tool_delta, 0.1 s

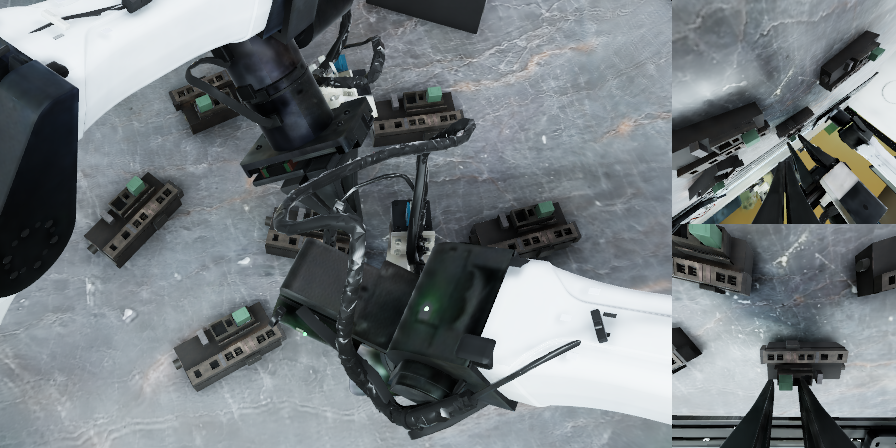R 66 654 145, 0 98 19, 100 0 2, 27. L 18 622 259, 45 71 -55, 83 -56 -3, 0. Camera 701, 1 93 37, 100 -1 0

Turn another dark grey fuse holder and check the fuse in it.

R500500500500500500494 L500500500
